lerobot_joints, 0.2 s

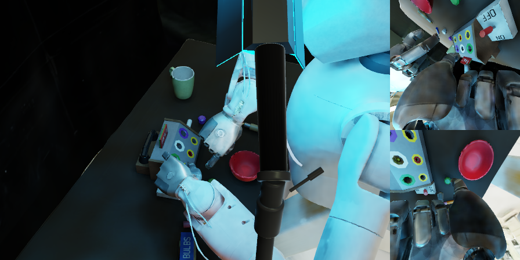R joints 105 -15 -28 108 -100 27 -20, 343 65 126, 19 -25 -95, -54 -84 11, 42, tips -45 -75 200, -41 -124 198, -20 -80 96, 0 -81 91, 19 -87 80. L joints 19 -61 50 110 -96 -3 -8, 428 135 134, 16 -69 -71, 99 10 12, 28, tips -41 82 197, -40 120 198, -19 77 100, 2 78 95, 21 84 84. Camera 150 739 984, 25 -63 -73, -93 -36 0
{"right_j1.pos": 105.2, "right_j2.pos": -14.7, "right_j3.pos": -28.2, "right_j4.pos": 108.4, "right_j5.pos": -100.3, "right_j6.pos": 27.2, "right_j7.pos": -20.4, "right_grip.pos": 45, "right_thumb_x.pos": -44.7, "right_thumb_y.pos": -74.8, "right_thumb_z.pos": 199.6, "right_index_x.pos": -40.6, "right_index_y.pos": -124.4, "right_index_z.pos": 198.2, "right_middle_x.pos": -19.6, "right_middle_y.pos": -80.3, "right_middle_z.pos": 96.3, "right_ring_x.pos": 0.3, "right_ring_y.pos": -80.7, "right_ring_z.pos": 91.0, "right_little_x.pos": 18.6, "right_little_y.pos": -86.9, "right_little_z.pos": 80.2, "left_j1.pos": 19.3, "left_j2.pos": -60.8, "left_j3.pos": 50.2, "left_j4.pos": 110.0, "left_j5.pos": -96.1, "left_j6.pos": -2.8, "left_j7.pos": -7.8, "left_grip.pos": 29, "left_thumb_x.pos": -41.3, "left_thumb_y.pos": 81.9, "left_thumb_z.pos": 197.2, "left_index_x.pos": -40.5, "left_index_y.pos": 119.7, "left_index_z.pos": 197.8, "left_middle_x.pos": -19.4, "left_middle_y.pos": 76.9, "left_middle_z.pos": 99.8, "left_ring_x.pos": 2.4, "left_ring_y.pos": 78.0, "left_ring_z.pos": 94.7, "left_little_x.pos": 20.5, "left_little_y.pos": 83.7, "left_little_z.pos": 84.0}

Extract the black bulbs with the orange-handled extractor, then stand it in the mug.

{"right_j1.pos": 103.5, "right_j2.pos": -9.4, "right_j3.pos": -31.3, "right_j4.pos": 106.5, "right_j5.pos": -111.1, "right_j6.pos": 19.4, "right_j7.pos": -15.3, "right_grip.pos": 46, "right_thumb_x.pos": -44.7, "right_thumb_y.pos": -74.8, "right_thumb_z.pos": 199.6, "right_index_x.pos": -40.6, "right_index_y.pos": -124.3, "right_index_z.pos": 198.2, "right_middle_x.pos": -19.6, "right_middle_y.pos": -80.3, "right_middle_z.pos": 96.3, "right_ring_x.pos": 0.3, "right_ring_y.pos": -80.7, "right_ring_z.pos": 91.0, "right_little_x.pos": 18.6, "right_little_y.pos": -86.9, "right_little_z.pos": 80.2, "left_j1.pos": 19.3, "left_j2.pos": -60.8, "left_j3.pos": 50.2, "left_j4.pos": 110.0, "left_j5.pos": -96.1, "left_j6.pos": -2.8, "left_j7.pos": -7.8, "left_grip.pos": 28, "left_thumb_x.pos": -41.3, "left_thumb_y.pos": 81.8, "left_thumb_z.pos": 197.2, "left_index_x.pos": -40.5, "left_index_y.pos": 119.8, "left_index_z.pos": 197.8, "left_middle_x.pos": -19.4, "left_middle_y.pos": 76.8, "left_middle_z.pos": 99.8, "left_ring_x.pos": 2.4, "left_ring_y.pos": 78.0, "left_ring_z.pos": 94.7, "left_little_x.pos": 20.5, "left_little_y.pos": 83.7, "left_little_z.pos": 84.0}
